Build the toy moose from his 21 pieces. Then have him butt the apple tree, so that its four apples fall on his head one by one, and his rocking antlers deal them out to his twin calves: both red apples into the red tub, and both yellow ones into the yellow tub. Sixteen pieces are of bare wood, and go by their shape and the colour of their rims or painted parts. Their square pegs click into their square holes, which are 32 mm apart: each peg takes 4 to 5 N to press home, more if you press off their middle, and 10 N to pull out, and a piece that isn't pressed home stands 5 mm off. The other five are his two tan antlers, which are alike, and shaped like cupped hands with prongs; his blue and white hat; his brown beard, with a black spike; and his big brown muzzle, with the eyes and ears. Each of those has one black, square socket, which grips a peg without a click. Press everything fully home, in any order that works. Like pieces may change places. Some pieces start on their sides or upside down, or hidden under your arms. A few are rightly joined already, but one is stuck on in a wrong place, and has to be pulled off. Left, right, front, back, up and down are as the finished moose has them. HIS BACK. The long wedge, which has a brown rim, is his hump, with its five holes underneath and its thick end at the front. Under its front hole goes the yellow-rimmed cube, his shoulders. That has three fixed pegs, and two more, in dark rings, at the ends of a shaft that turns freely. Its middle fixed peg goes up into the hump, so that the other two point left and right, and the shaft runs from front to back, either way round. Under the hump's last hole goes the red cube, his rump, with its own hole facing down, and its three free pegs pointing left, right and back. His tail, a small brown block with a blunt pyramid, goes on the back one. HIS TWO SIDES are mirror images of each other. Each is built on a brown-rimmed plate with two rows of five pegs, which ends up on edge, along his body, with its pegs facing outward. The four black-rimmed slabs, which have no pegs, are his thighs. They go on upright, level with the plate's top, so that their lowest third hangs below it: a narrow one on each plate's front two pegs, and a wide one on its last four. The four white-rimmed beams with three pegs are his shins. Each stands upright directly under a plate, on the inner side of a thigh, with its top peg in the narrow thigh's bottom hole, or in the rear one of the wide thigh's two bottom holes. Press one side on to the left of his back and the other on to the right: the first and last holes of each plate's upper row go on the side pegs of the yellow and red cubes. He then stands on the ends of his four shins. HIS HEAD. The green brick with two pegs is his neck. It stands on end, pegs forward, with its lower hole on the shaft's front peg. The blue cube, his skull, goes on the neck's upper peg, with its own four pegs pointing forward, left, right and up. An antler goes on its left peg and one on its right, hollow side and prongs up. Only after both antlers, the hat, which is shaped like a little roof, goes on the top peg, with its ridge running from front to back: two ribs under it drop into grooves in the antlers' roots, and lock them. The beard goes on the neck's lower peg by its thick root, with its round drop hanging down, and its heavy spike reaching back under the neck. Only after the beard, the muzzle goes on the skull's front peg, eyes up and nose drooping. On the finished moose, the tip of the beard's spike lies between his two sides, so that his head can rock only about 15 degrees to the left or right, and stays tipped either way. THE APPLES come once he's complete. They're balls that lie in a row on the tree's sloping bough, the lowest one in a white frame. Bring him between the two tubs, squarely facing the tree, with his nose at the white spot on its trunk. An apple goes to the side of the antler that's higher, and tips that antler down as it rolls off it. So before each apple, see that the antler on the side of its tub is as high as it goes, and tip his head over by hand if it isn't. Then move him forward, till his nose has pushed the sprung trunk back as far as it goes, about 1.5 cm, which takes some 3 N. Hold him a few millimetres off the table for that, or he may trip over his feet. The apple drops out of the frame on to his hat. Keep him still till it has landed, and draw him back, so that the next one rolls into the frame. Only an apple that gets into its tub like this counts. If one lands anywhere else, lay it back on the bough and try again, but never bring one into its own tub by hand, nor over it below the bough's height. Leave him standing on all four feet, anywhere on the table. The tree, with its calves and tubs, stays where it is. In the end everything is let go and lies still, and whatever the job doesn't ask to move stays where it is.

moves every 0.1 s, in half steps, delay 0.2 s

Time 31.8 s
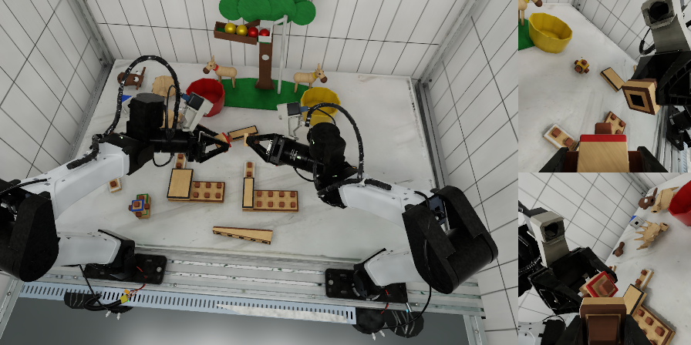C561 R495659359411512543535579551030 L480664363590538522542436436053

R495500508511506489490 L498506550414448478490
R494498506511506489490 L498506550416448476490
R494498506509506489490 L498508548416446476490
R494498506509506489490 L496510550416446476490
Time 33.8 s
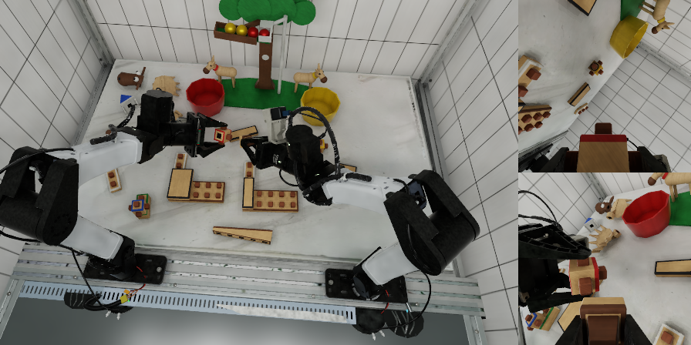C561 R492670367425529559563556553030 L478674375585543531516424563053

R486472505506498504490 L499496520502494502490
R486472503506498504490 L499498518502494502490
R486472503506498504490 L497498518502494502490
R486472503506496504490 L497498518502494502490
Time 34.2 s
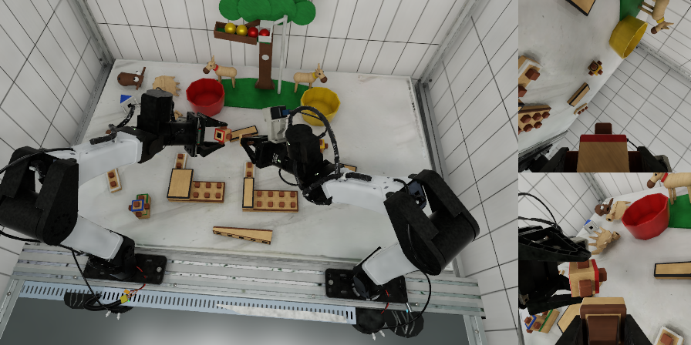C561 R492670367425529560564556553030 L478673375585543531515424563053

R484472503506496506490 L497498518502494502490
R484472503506496506490 L499498518502494502490
R484472503506496506490 L499498518502494502490
R484470503506496506490 L497498516502494502490
R486470503506496506490 L499498514
R486474501506496504490 L499498514
R488478499504498504490 L499498514
R488478499504498504490 L499498514
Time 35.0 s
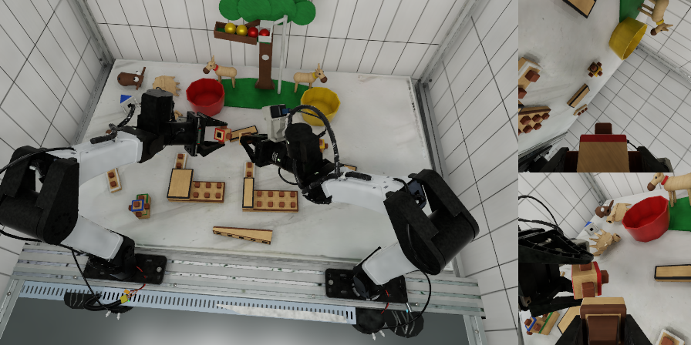C561 R492669368425529560564556553030 L478673376585543532515424563053

R488478499504496504490 L499496514
R490478501504498504490 L499496512
R490478501504498504490 L499496508
R490478501504498504490 L500498506
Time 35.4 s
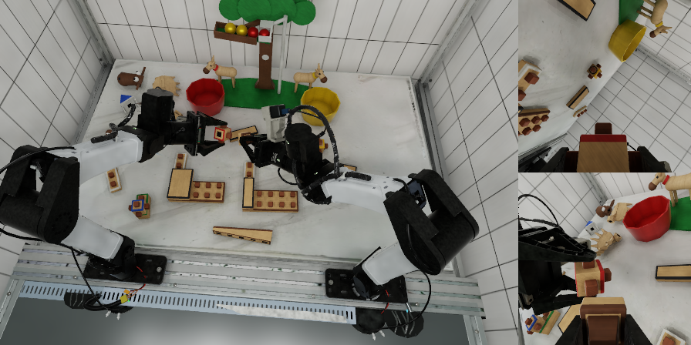C561 R492669367425529559564556554030 L478673377584543533515424563053

R490478501504498504490 L500498506
R490478501504498504490 L500498506
R492482501 L500498504
R496488500 L500498504
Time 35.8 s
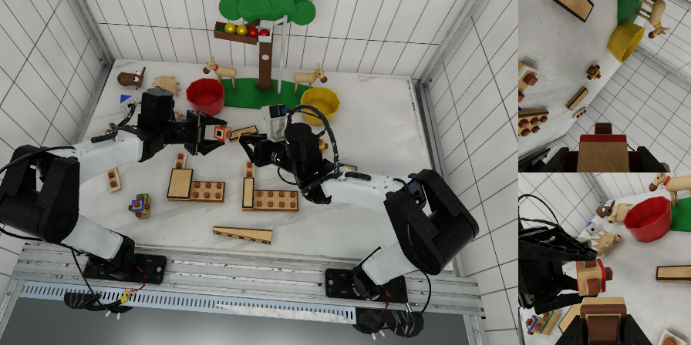C561 R491668368424528559563556554030 L478673377584543533515424563053

R498494500 L500498504
R498494498 L500498504
R498494498 L500498504
R498494500 L500498504
R500494500
R500494500
R500496500
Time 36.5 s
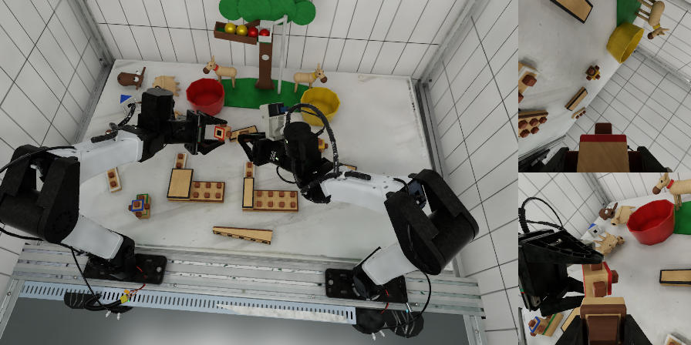C561 R491668368424527559563556555030 L478673377584543534514423562053

R500494500
R500494500
R500494500
R492498505
R484500507
R483502509
R483504509500498502490
R487504509
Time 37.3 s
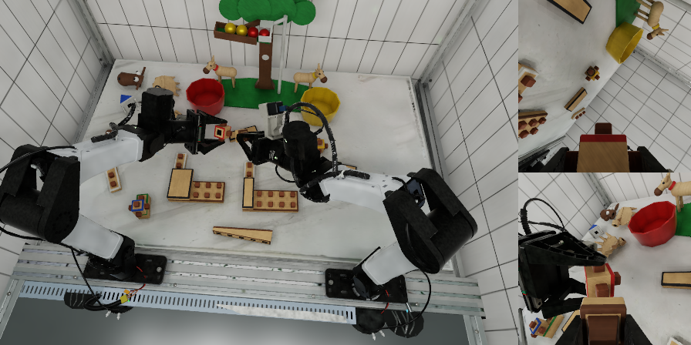C561 R489667368424526559562555556030 L478673377584543534514423562053

R487502509
R485500509
R485500509
R488502507
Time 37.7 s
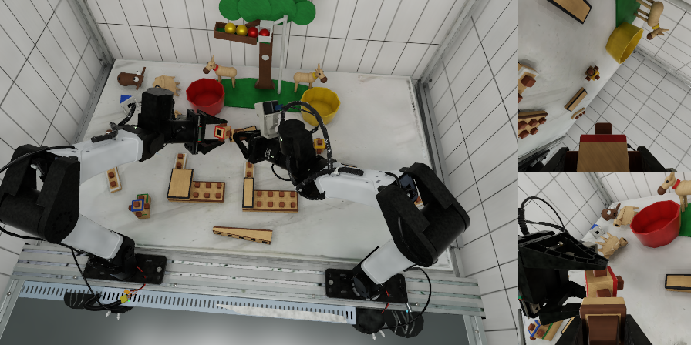C561 R487668369423526558562555556030 L478673377584543534514423562053

R494502504
R496504502
R498502504
R498502504
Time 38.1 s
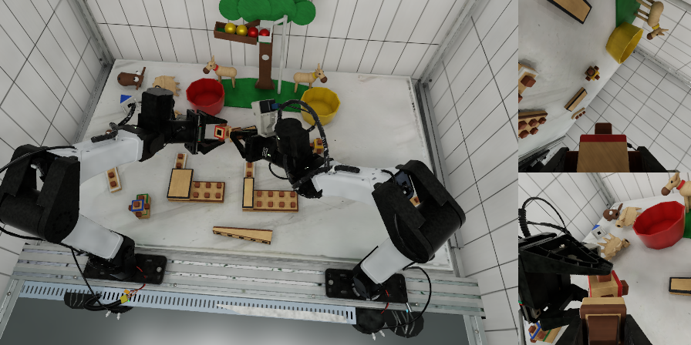C561 R485667370423526558561555557030 L478673377584543534514423562053

R498502504
R500504504
R500504502
R500504502
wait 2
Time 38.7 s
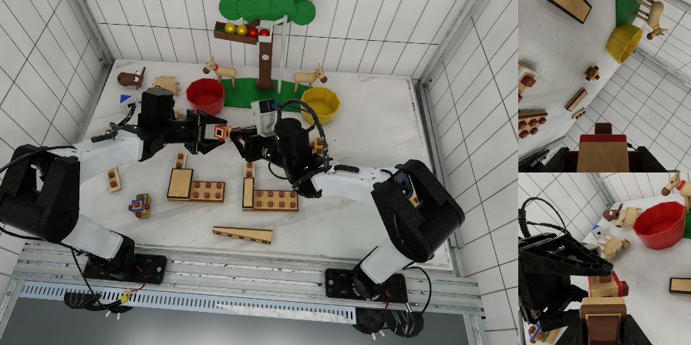C561 R485668370423526558561555556030 L478673377584543534514423562053

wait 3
R498504502
R496504502
R494504502
R492502503
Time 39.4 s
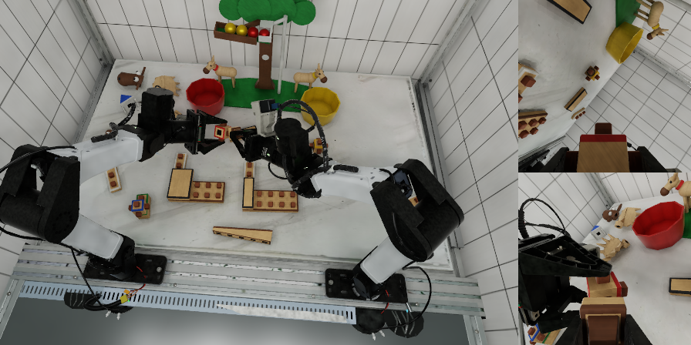C561 R485668370423526559561556556030 L478673377584543534514423562053

R492498505
R492496505500498500490
R492496505 L500500498
R492498503 L502498498
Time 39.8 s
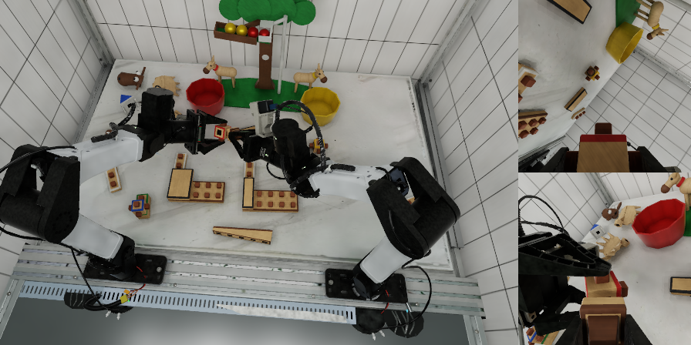C561 R484669371423526558561556556030 L478673377584543534514423562053

R494502500
R496506498
R500508498
R502510498 L500500498
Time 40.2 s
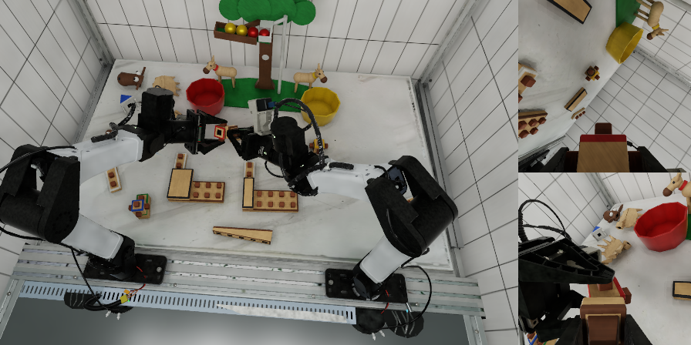C561 R483668372423526558561556556030 L478673378583543534514423562053

R504518498496500496490 L502498498
R506524496494500494490 L502494500502502498490
R508532495493500492490 L502492500
R510538495491500491490 L502488500504502496490
R512548493489500489490 L504484502506502496490
R513556491487500487490 L506478502508504493490
R511544491489500489490 L506482500506504496490
R510536493491500491490 L504486498504504496490
R510528493493500492490 L504490498504504496490
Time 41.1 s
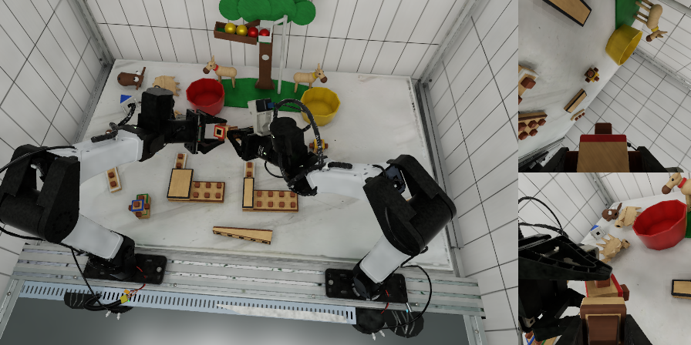C561 R483669372423526558562556555030 L478673378583543535514423563053

R508522493496498494490 L504492496502504498490
R506516494496498494490 L504496496
R504512496498498496490 L502498496500502498490
R504508496 L502500496
R504510496 L502500496
R504510496 L502500496
R504510496 L502500496
R504510496 L502500496
R504510496 L502500496
R504510496 L502500496
R504510496 L502500496
R504510496 L502500496
R504510496 L502500496
R506510498 L502500496
R506508498 L502500496
R504508496 L502500496
R502506496 L502500496
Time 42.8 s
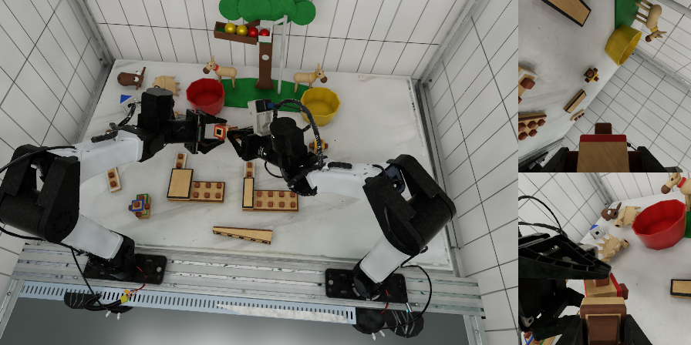C561 R483670372423527558562555556030 L478673378583543535514423562053

R502506496 L502500496
R504506498
R504504498 L502498496
R504504498 L502498496
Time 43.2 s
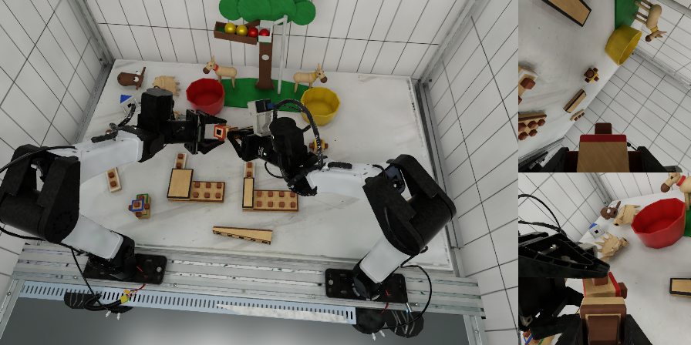C561 R483670372423527558562555556030 L478673378583543535514423562053

R502504496
R502504496 L502498496
R502504496
R504504498
R504504498
R502504496
R508524495496500494490 L504488500502502498490
R514544495491502491490 L504478502506504496490
R517560491487502485490 L506470506510504495490
R519574489483504483490 L507460510514504493490
R509560491485502487490 L508468505512504495490
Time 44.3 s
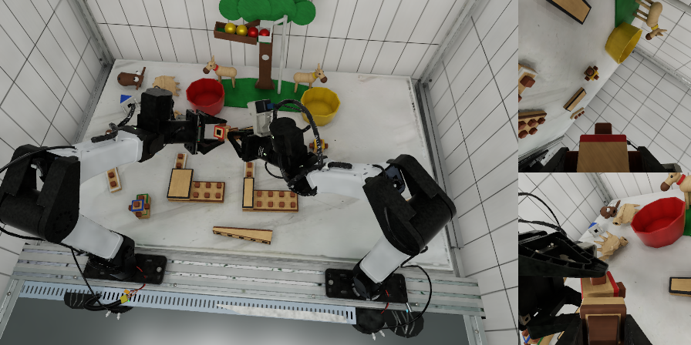C561 R483670372423528558562555556030 L478673378584542534513423562053

R500546494489500491490 L508474501508504495490
R494538494494496502490 L510474501508506495490
R488532495497492512490 L510472501508506495490
R490532495502492522490 L510472499508506495490
R493532492502492526490 L514472497508506495490
R497532492504492530490 L516472497510508495490
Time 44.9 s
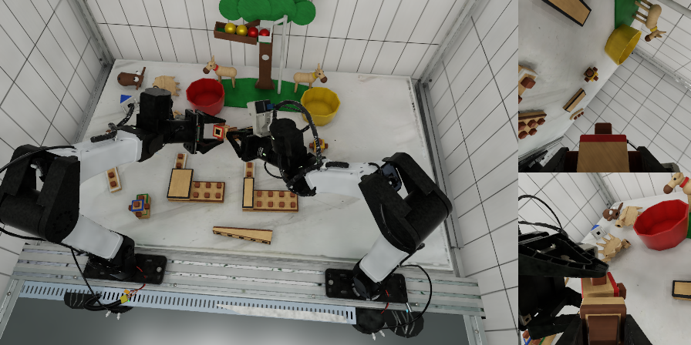C561 R482671372421522558558557558030 L477673378583543535513423563053

R497530492506492532490 L518470497510508493490
R498526496506496530490 L518474497508508495490
R500526500508500525490 L516478495508508495490
R494518496503498518490 L527478480504514494490
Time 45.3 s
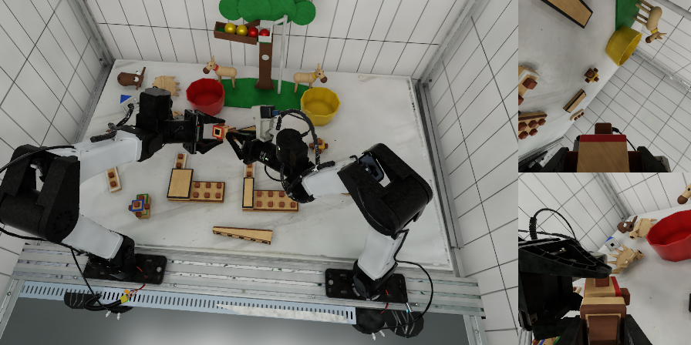C561 R482672373417504556547561564030 L477674378583543535513424563053

R485512493501496510490 L538478465501522490490
R481520487494494502490 L550468448501532486490
R475528482490492497490 L563458431501542480490
R472532480489492493490 L567456425501542480490
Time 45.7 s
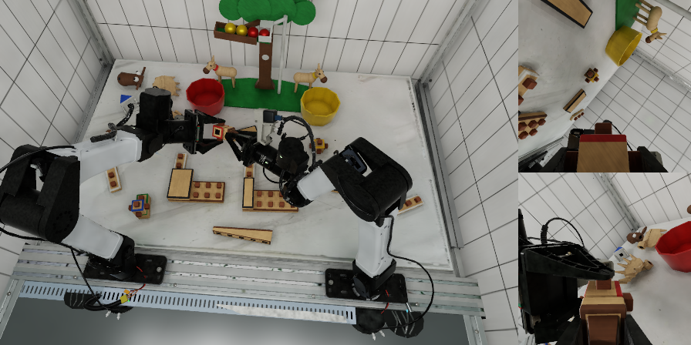C561 R481672373417496556542562567030 L477673378584543535513423563053

R468532478489494491490 L570452421501544480490
R468538478489492493490 L572450415498548476490
R466544476490490497490 L574448410498550472490
R466544476488484497490 L575446408498556470490
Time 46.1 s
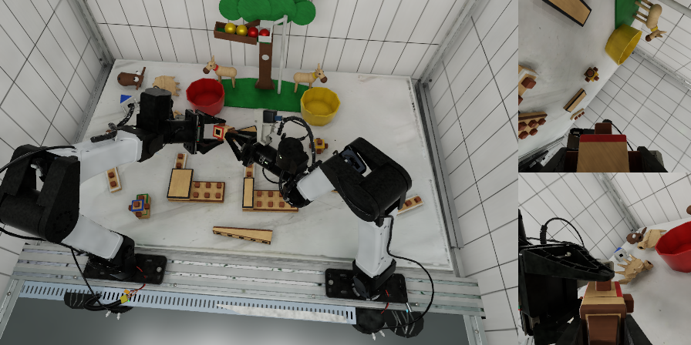C561 R481672373418496557543561566030 L477673378583543535513423562053

R468544478486480497490 L575446404498560470490
R468536478483482491490 L575446406498558474490
R470532476483482487490 L576446410500556476490
R468536476483486489490 L577444408498556474490
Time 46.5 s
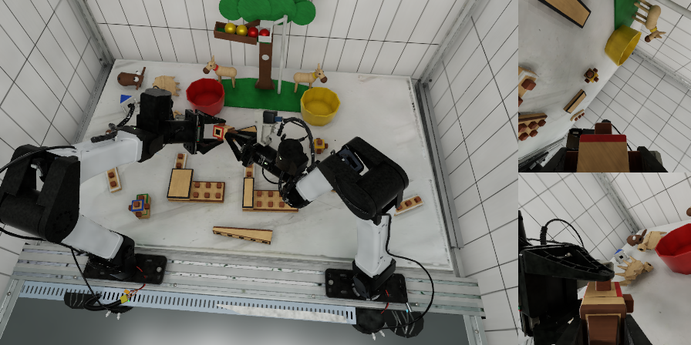C561 R481672373417494556542561567030 L477674378583543535514423562053

R466538476485486491490 L577442406496556472490
R477526484492492497490 L557458436499540480490
R487514491494496498490 L535474463499524488490
R502500500498502502490 L508492493500504498490
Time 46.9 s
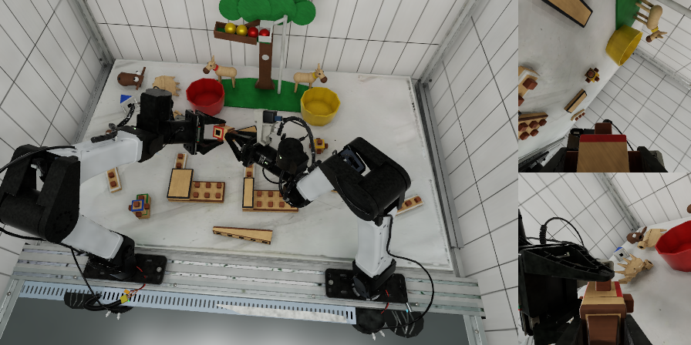C561 R481672373417496556542562567030 L477674378583543535514423562053

R515486507504506506490 L480510522501486508490
R510490503502504506490 L489502511500494504490
R506496498500502504490 L500496500500502500490
R504496494 L504496498
R506496496 L504498500
R506496498 L502498500
R506496498
R506496498
R506496498
R506496498
R506496500
R504496500
R504496502
R504498502
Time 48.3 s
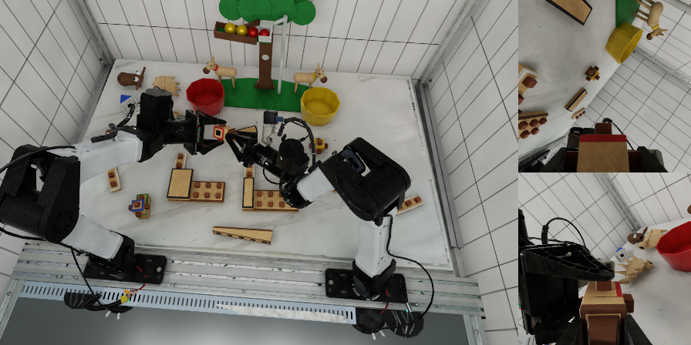C561 R481672372417495556541562567030 L477673377584543534514423562053

R504498502
R504498502
hold
hold
